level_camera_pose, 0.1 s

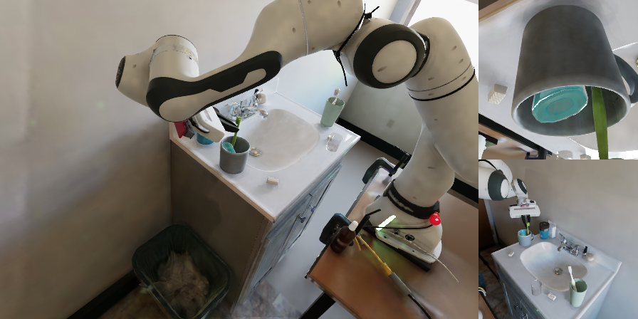R 51 442 627, 79 54 30, -36 0 93, 7. Camera 579, 10 66 74, 99 -15 0
R513610407579554530464500593007

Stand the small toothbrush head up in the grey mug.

R513615407578556530464500593001
